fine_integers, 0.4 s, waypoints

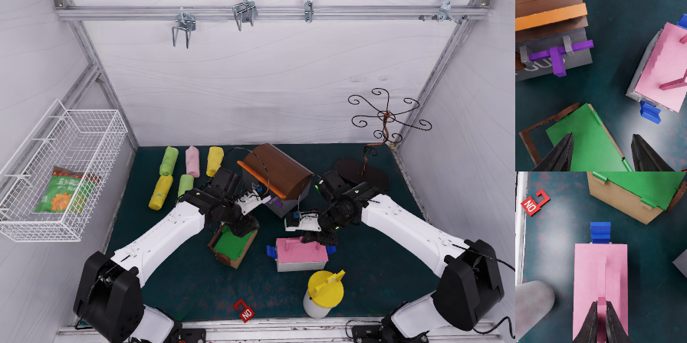R 235 -81 144, -1 48 -87, 100 2 0, 8. L 291 76 162, 28 -51 -81, -88 -47 -1, 55. Camera -133 63 875, 65 -1 -76, -2 -100 0
23461,-8143,14404,-19127,-19548,-4910,813,29134,7582,16173,23321,-14140,7644,5534

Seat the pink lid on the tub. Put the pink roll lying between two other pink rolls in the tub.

23496,-8063,14193,-18908,-19636,-5008,0,29126,7582,16169,23283,-14145,7741,5616
